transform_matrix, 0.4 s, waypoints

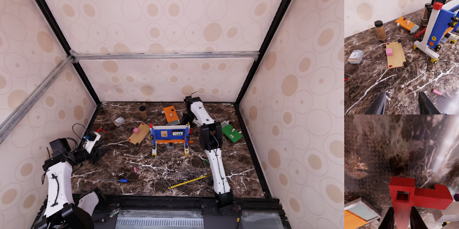R 460 -137 46, -8 24 -97, -99 -8 6, 20. L 234 294 199, 68 -55 -49, -63 -78 0, 47. Camera -121 -72 885, 64 2 -77, 2 -100 -1
right matrix: 0.067 -0.995 -0.079 0.460 -0.967 -0.084 0.241 -0.137 -0.247 0.060 -0.967 0.046; gripper: 0.020
left matrix: 0.379 -0.630 0.678 0.234 -0.312 -0.777 -0.547 0.294 0.871 -0.005 -0.491 0.199; gripper: 0.047

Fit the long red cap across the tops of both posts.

right matrix: 0.185 -0.979 0.086 0.464 -0.957 -0.160 0.243 -0.143 -0.224 -0.128 -0.966 0.108; gripper: 0.000
left matrix: 0.378 -0.630 0.678 0.234 -0.312 -0.777 -0.547 0.294 0.871 -0.005 -0.491 0.199
